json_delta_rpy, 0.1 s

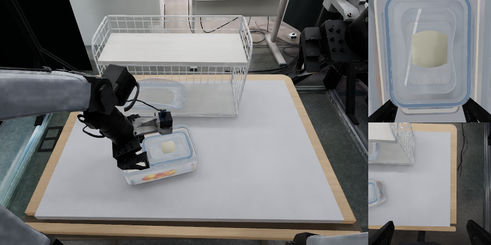R 277 -272 305, 46 1 -89, 3 -100 1, 95. L 271 88 52, 8 -33 -94, -97 -24 1, 84. Camera -68 -27 556, 66 2 -75, 1 -100 -1

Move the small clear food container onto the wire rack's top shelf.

{"left": {"position": {"x": -0.5, "y": 1.1, "z": 10.5}, "rotation": {"roll": 0.1, "pitch": 0.1, "yaw": 0.0}, "grip": 0.85}}
